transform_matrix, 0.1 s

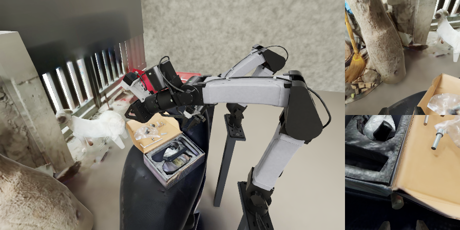R 255 -102 75, 54 50 -68, 82 -51 27, 28. L 434 96 276, 83 -25 -50, -30 -95 -2, 27. Camera 235 607 625, 9 -82 -56, -99 -11 0
right matrix: 0.211 0.818 0.535 0.255 0.698 -0.510 0.503 -0.102 0.684 0.267 -0.678 0.075; gripper: 0.028
left matrix: 0.477 -0.298 0.826 0.434 -0.164 -0.954 -0.250 0.096 0.863 -0.016 -0.504 0.276; gripper: 0.027

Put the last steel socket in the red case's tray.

right matrix: 0.210 0.813 0.542 0.261 0.696 -0.514 0.502 -0.095 0.687 0.272 -0.674 0.065
left matrix: 0.477 -0.299 0.827 0.434 -0.164 -0.954 -0.250 0.096 0.863 -0.016 -0.504 0.276; gripper: 0.028
